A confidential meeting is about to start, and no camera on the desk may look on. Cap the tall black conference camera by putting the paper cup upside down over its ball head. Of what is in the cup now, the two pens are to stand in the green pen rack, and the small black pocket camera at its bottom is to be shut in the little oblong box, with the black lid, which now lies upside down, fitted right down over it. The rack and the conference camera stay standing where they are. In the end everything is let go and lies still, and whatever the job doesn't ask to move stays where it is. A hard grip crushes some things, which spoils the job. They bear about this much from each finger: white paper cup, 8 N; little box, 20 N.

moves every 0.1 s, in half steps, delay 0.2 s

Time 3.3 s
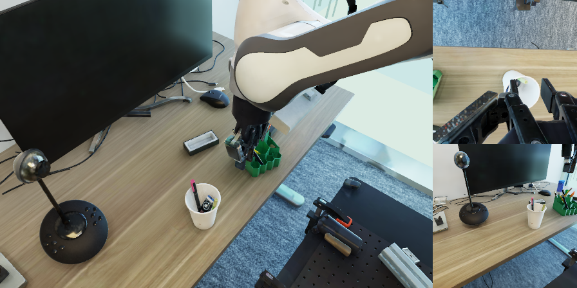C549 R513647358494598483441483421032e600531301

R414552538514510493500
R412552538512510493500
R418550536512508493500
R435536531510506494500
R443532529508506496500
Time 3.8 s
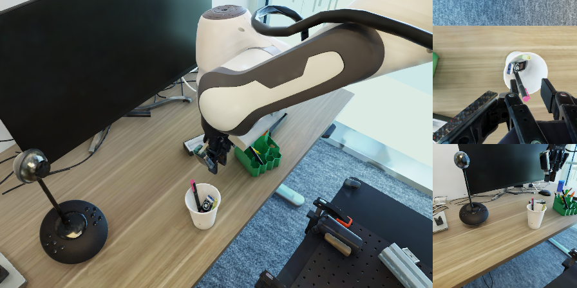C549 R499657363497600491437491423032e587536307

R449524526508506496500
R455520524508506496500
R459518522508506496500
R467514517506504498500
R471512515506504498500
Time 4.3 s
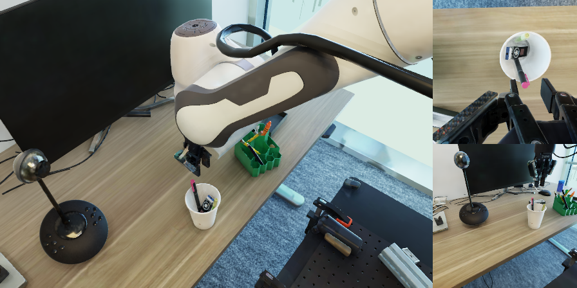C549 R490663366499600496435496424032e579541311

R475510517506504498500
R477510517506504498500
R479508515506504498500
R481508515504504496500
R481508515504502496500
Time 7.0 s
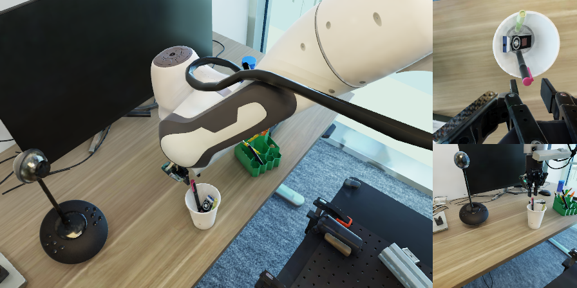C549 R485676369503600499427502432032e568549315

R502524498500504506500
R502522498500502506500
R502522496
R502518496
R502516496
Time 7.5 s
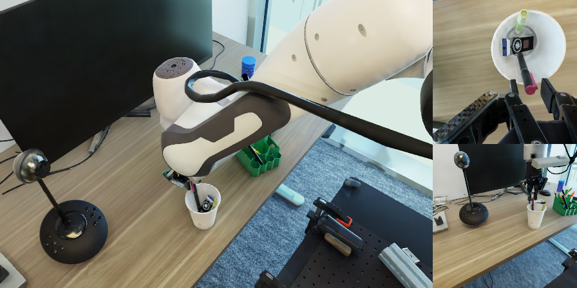C549 R485681369503600500426502433032e566551316

R502512496
R502510496500502506500
R502510494500502506500
R502508494500502506468
R502506494500502506468
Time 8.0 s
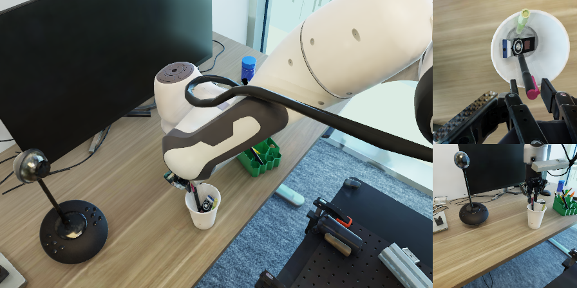C549 R485683369503600500426502433032e566552316

R500504496500502506471
R500504496500502506481
R502504494498502504486
R504504492498502502487
R504504492498500502487
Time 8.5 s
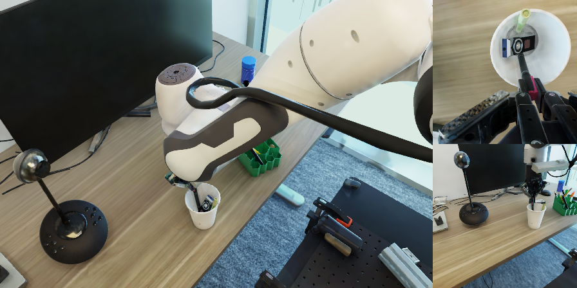C549 R485684369502600501426502433013e566552316

R504502492
R504502492
R504502492
R504502492
R504502492
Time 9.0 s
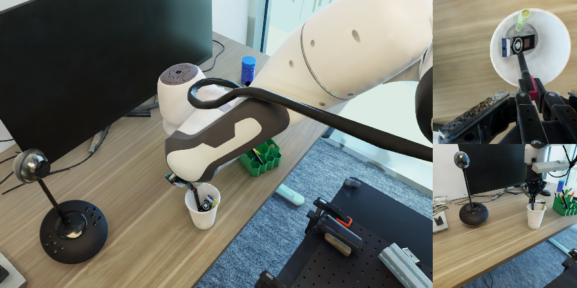C549 R485684369501600501425501434013e566552316

R504502492
R504502492
R504502492
R504502492
R504502492
R504502492
R504502492
R506474492
R508444494
R508406496
R510372496
R512344495
R514332495
R520340505
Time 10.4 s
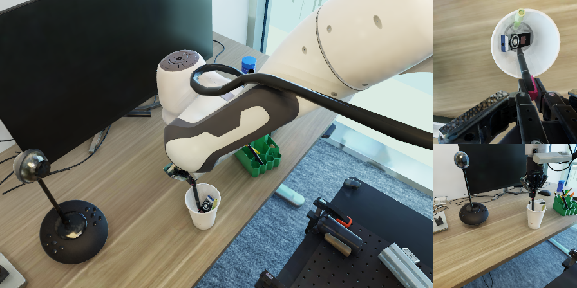C549 R484674369499600500425500434013e570548314

R525352513500500496490
R540388536
R552418554500502496490
R550448554
R557470564500502494490
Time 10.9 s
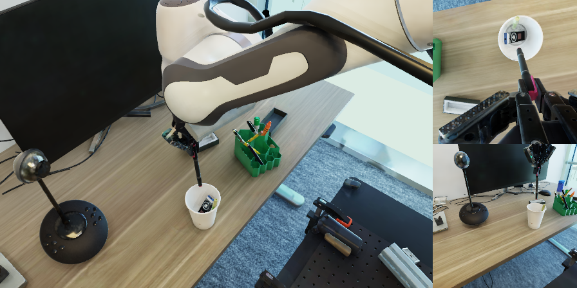C549 R487649370498600500423499436013e580540309

R561480567
R565484575500502496490
R570484579
R574482579498502498490
R571482577498502498490
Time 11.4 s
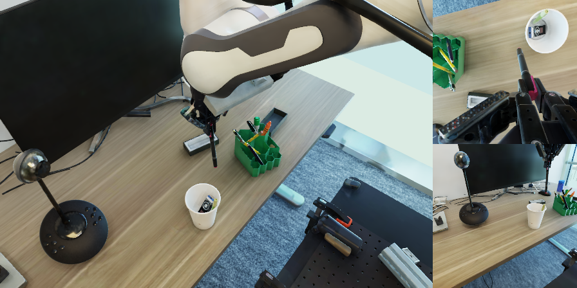C549 R497645382499600501420500439013e584538311

R569482575498502498490
R567482573498502498490
R565482571498502498490
R563482573496502498490
R563482575496502500490
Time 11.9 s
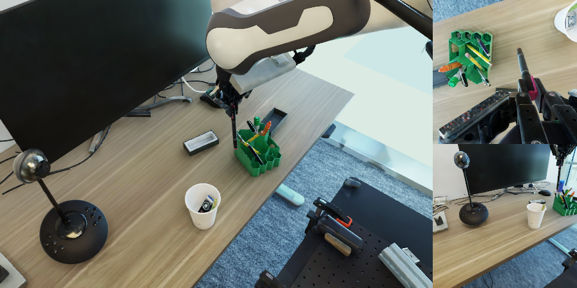C549 R510645397500600501418501443013e586538314

R557482576
R543486560496500498490
R532488553
R524490547498498498490
R522490545
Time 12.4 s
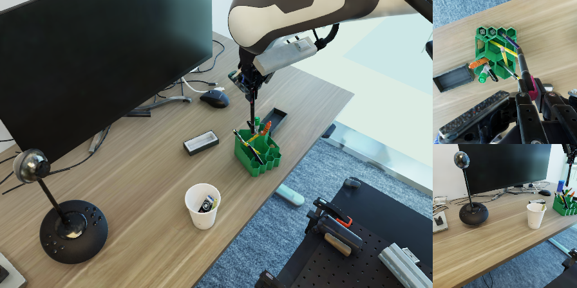C549 R522644408499600501415500447013e589538316

R522490543498498498490
R518490535
R513490531
R511490530
R511490530
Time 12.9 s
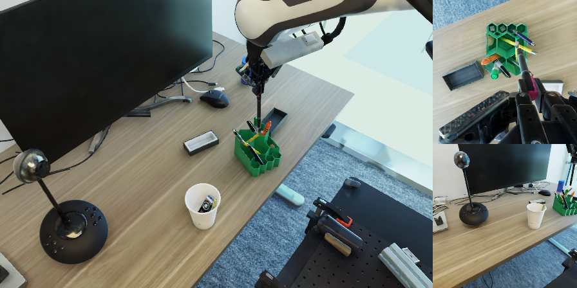C549 R526644413499600502414500449013e589539318

R511490528496496498490
R513490527
R513490529
R509490526
R505490522
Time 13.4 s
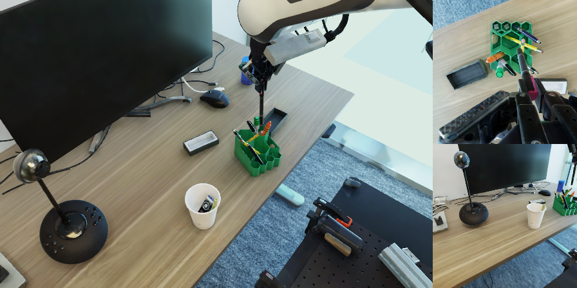C549 R528644416499600502414500449013e589540319

R503490516
R503490514
R503490514
R503490514
R501492514
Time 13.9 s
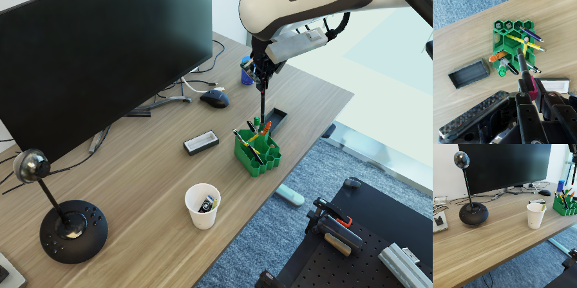C549 R529644417499600501414500449013e589540320

R500496510
R498500506
hold
hold
R498500496
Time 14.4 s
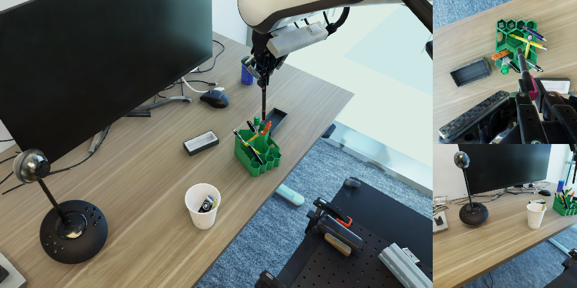C549 R529643419500600500415500447013e588541321

hold
hold
hold
hold
hold
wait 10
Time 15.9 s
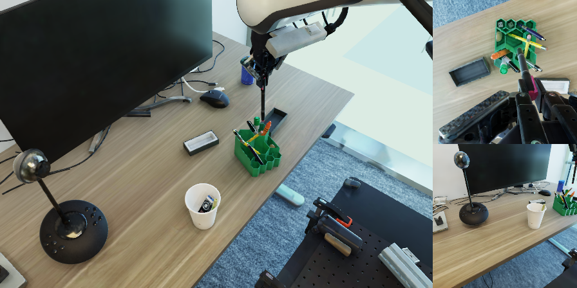C549 R529643419500600500415500447013e588541322

hold
hold
hold
hold
hold
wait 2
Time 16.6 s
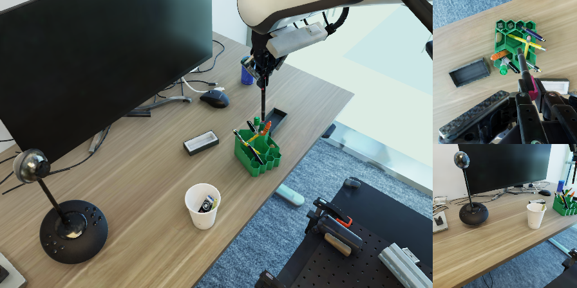C549 R529643418500600500415500447013e588541321

R500530502502506500490
R500560502502508500490
R500574504502510502490
R498590508502508502490
R497600512502506502490
R495586514
R493590514
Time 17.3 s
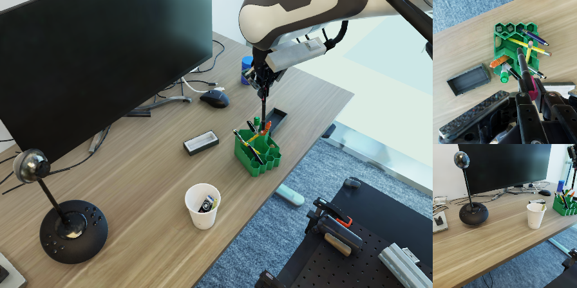C549 R530652417500600500413500451013e587542322

R493592514
R493576514
R491578516
R489574521
R489564521
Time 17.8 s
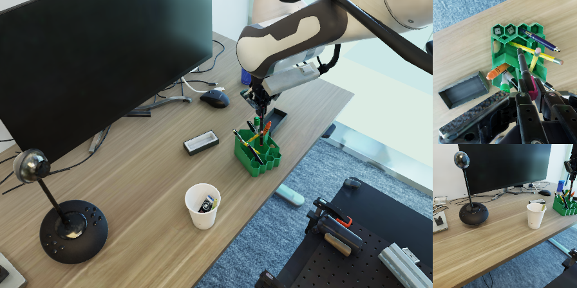C549 R530667417500600500412500452013e583546326

R489560521
R489552521
R487546521
R485540521
R487536519
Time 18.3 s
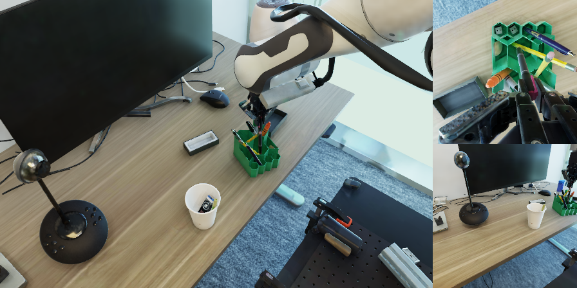C549 R530676417500600500412500453013e580550329

R489534521
R491532520
R493532520
R493530520
R493526520
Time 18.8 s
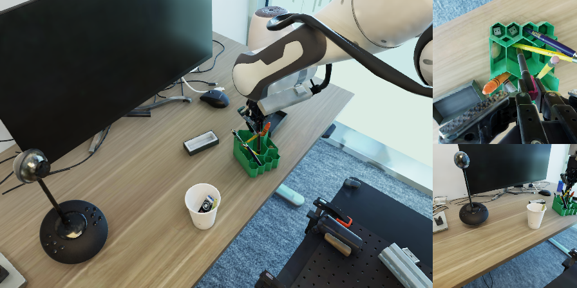C549 R529681417500600500411500454013e578552331

R491520520
R491516520
R491512520
R491512520
R493512520
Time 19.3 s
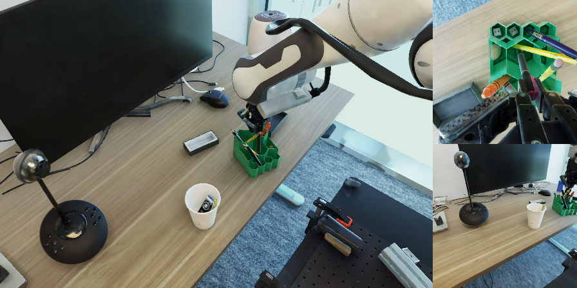C549 R529683417500600500411500454013e578553332

R493512518
R497510514
R496506508
R498502504
hold
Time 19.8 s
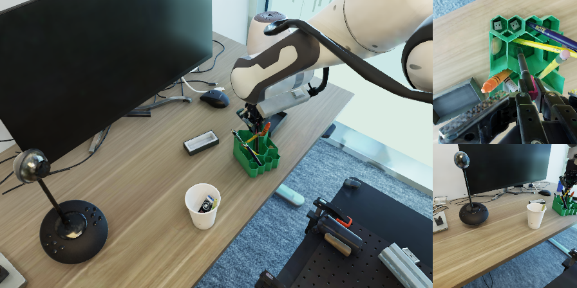C549 R528684419499600500412500452013e577554333

R500496498
R502496498
R502496498
R502496498
R502498498
R502498498
R502498498
R502498498
R502498498
R502498498
R502498498
R502498498
R502498498
R502498498
R502498498500500500514
R502498498500500500513
R502498498500500500513
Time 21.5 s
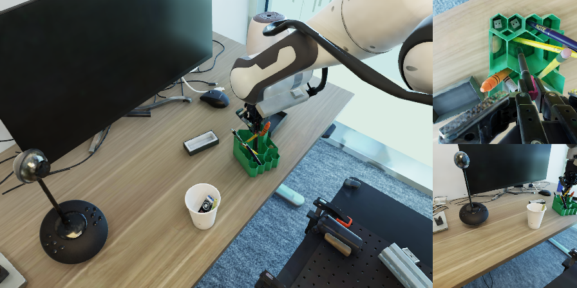C549 R528685420499600501412500452013e576555333

R502498498500500500505
hold
R502500496
R502500496
R502500496
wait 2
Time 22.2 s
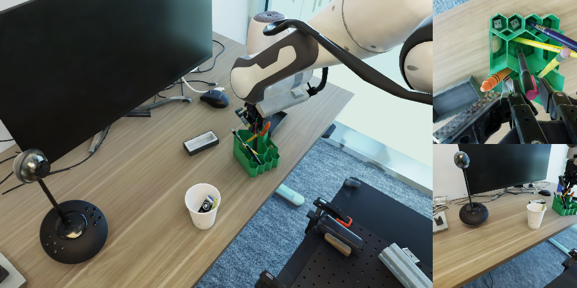C549 R528684420499600501412500452026e577555333

hold
R500474500
R500448500
R498412496
R499384488
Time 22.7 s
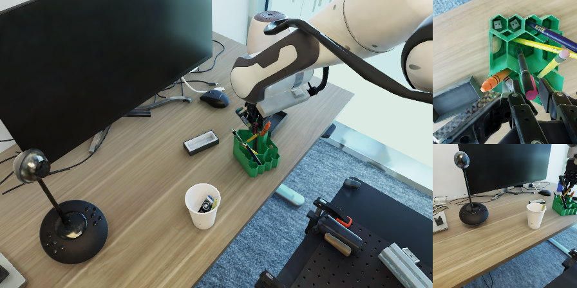C549 R528683420499600501412499452026e577553332

R488400462500496496505
R475424439500494494505
R475460435500494494505
R473490423500496492500
R472504421500496492500
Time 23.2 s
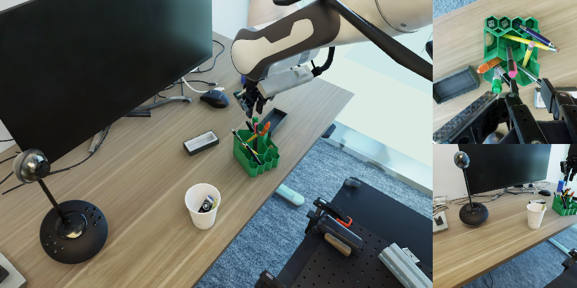C549 R525666416496600501414497449032e582546326

R468510415502496494500
R475506439502498496500
R471504439504496496500
R469502437504496496500
R463502428504496498500
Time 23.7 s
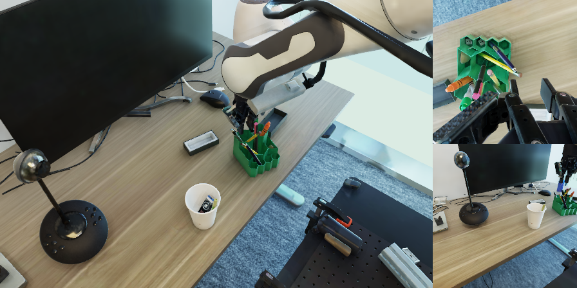C549 R518666401498600498417498445032e582543320

R470502445
R467502441506496498500
R467502439506496498500
R461504428506496498500
R470502445
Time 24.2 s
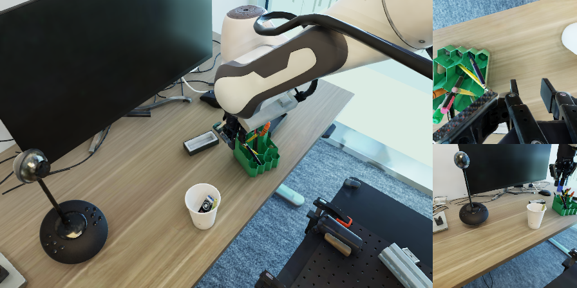C549 R512667388499600498419498441032e582541316

R467502441504496498500
R465502439504496498500
R463502436504496498500
R468502447506498498500
R470502453506498498500
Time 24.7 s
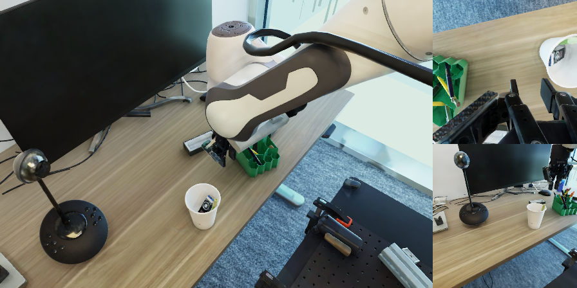C549 R506668375499600497422498437032e582540312

R474502461506498498500
R479500467
R481500471
R485500481
R485500485506502500500
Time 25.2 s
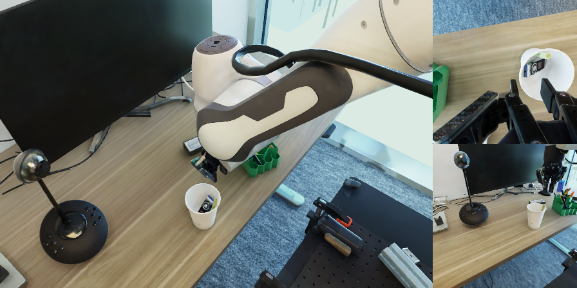C549 R501669366500600498425499434032e581539309

R487500489
R485500489504500500500
R487500489
R485500489
R485500487
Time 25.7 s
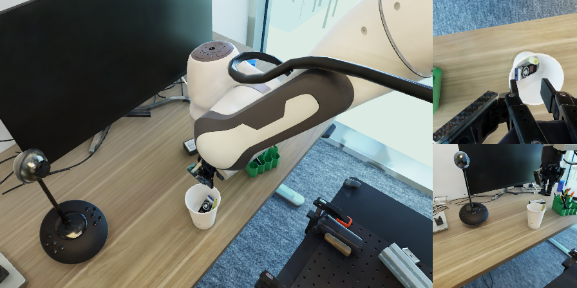C549 R499669362500600498426499433032e581539308

R488500491
R492500494
R494500500506502500500
R494500502506504500500
R494498502506504500500
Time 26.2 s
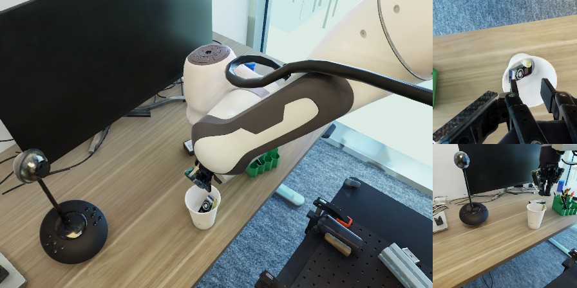C549 R498669360500600497426498432032e580539308

R494498502
R494498500
hold
hold
hold
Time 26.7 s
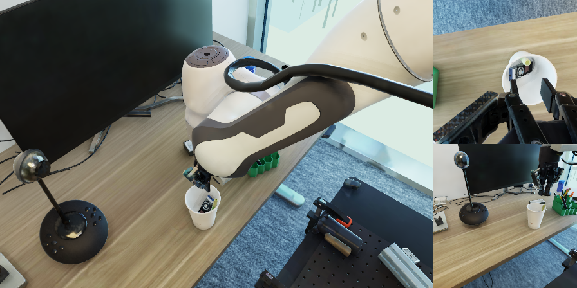C549 R497669360500600500425500433032e580539307

hold
hold
R504520494500484500500
R507540488500470500500
R509556482498462498500
R507560482498464498500
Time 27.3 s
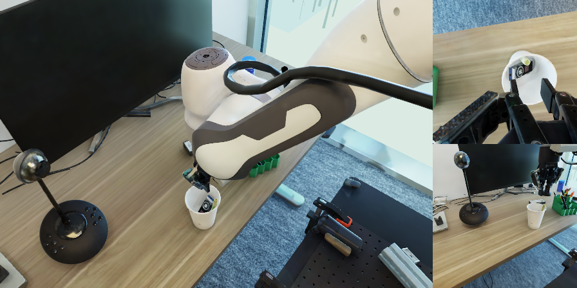C549 R497669360500600501427500432032e580539307

R502552490498470500500
R500546498498478500500
R498540502498484500500
R498538506498488500500
R496532506498490500500
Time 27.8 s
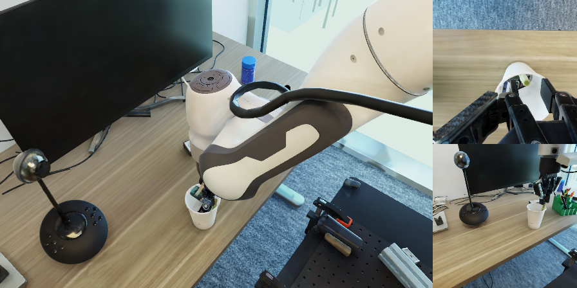C549 R499677356501600501439501421032e578540308

R496532506498492500500
R496530506498494500500
R496530506498494500500
R496526506498494500500
R496522506498494500500
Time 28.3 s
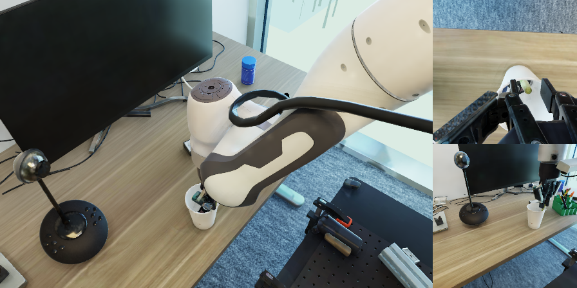C549 R499681355501600501440501420032e576542309

R496520506498494500500
R496518506
R496516506498494500468
R496514508498494500468
R496514508498494500471
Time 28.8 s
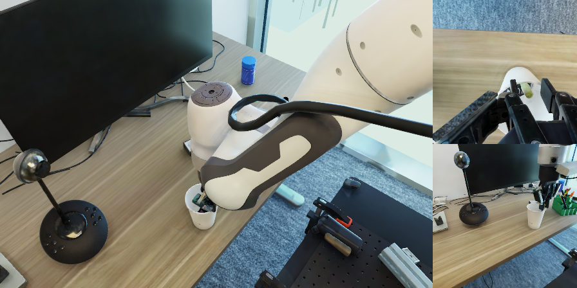C549 R499683355501600501440501420030e575542309

R496514508498494500482
R496512506498496500491
R496512506498498500491
R496512506498500500491
R496512506
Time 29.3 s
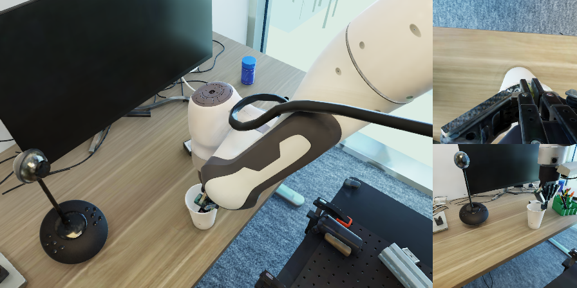C549 R499683355501600500442501418009e575542309

R496512506
R496512504
R496512504
R496512504
R496512504
R496512504
R496512504
R496512504
R496512504
R496512504
R496512504
R502482500
R508452498
R510414496
R514376491
R516340489
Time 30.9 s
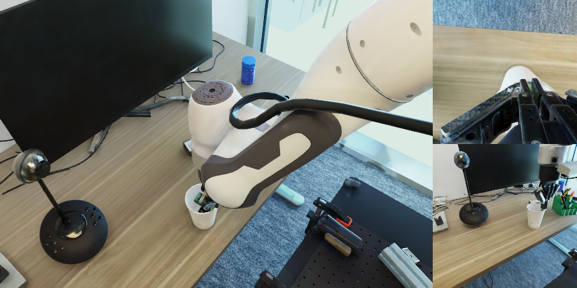C549 R499682356500600500442501418009e577542309

R520322489
R526326499
R532340507498504498491
R545380532496510496491
R554414552494514494491
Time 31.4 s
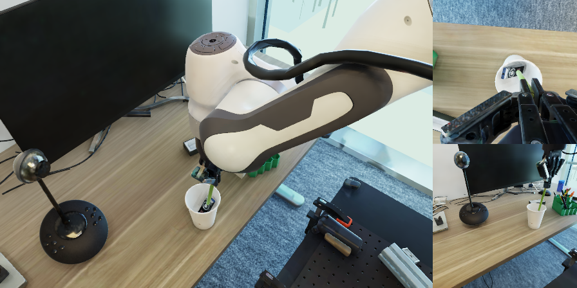C549 R499657356499600500442500418009e588535304

R550446554494512494491
R551468560494514494491
R549480562492514496491
R549484566490516496491
R534488549490512496491
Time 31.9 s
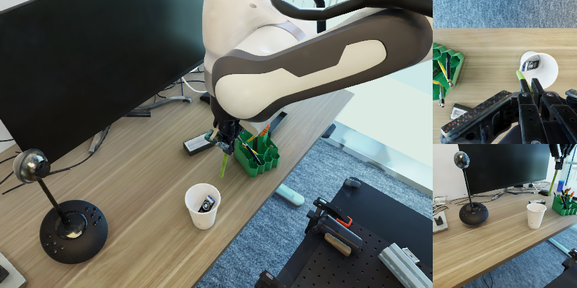C549 R508645367501600499436499423009e595532303

R530490553490514496491
R530490555488514497491
R535490567488516499491
R526488553490514498491
R528488555490514498491
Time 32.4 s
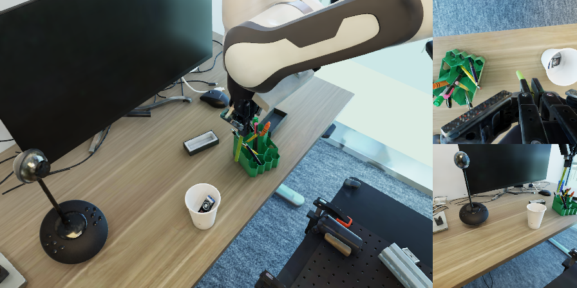C549 R516644379502600496429498429009e595533306

R529488557488514499491
R533488567488516499491
R524488553488514501491
R525490557488514501491
R527488559488514501491
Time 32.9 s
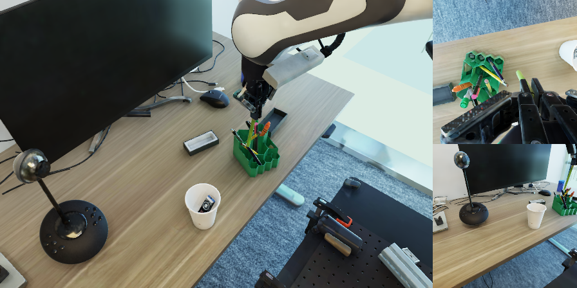C549 R524644392502600492423497437009e593535311

R529488565488516499491
R522488553490512500491
R518488549490512500491
R512488540490510500491
R510486536492508500491
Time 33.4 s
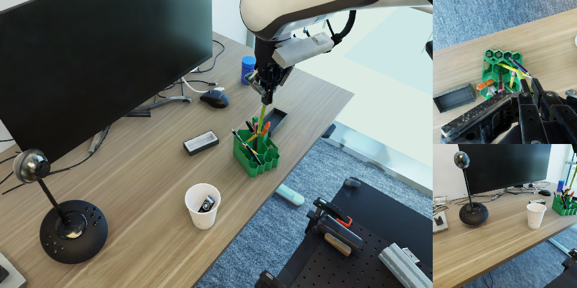C549 R531644405501599488417495444009e591538317

R507486530492508500491
R503486520492506500491
R501486514492504500491
R499486512492504502491
R499486512494504502491
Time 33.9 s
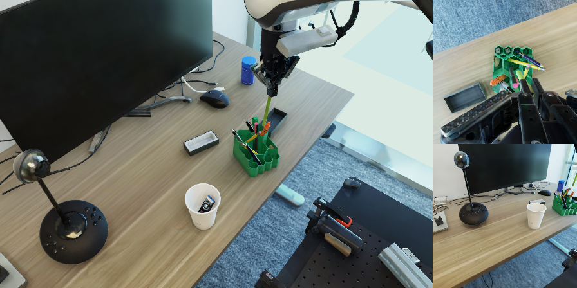C549 R535644411501599486415494448009e589541322

R500486510494504502491
R500484510494504500491
R500484510494504500491
R498484506494504502491
R494486500494502502491
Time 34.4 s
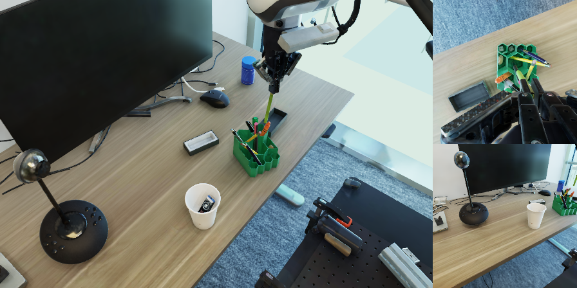C549 R536644415501599485414493450009e588542323

R494486496494502502491
R492486494494500502491
R492484494
R492484494
R494486496
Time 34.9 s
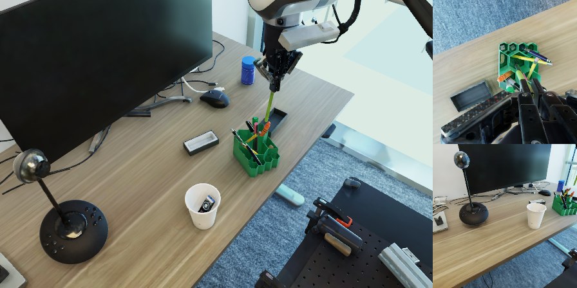C549 R537644416501599485413493451009e588542324

R496492498
R498498498
hold
hold
hold
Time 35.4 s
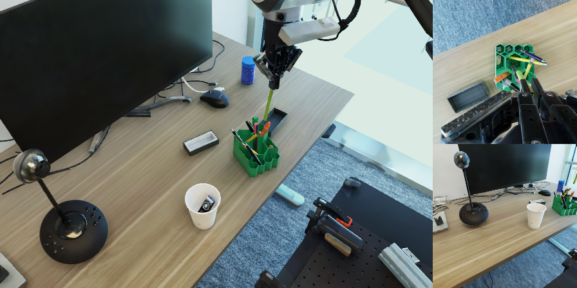C549 R536642415499598483413491451009e588543325

hold
hold
hold
hold
hold
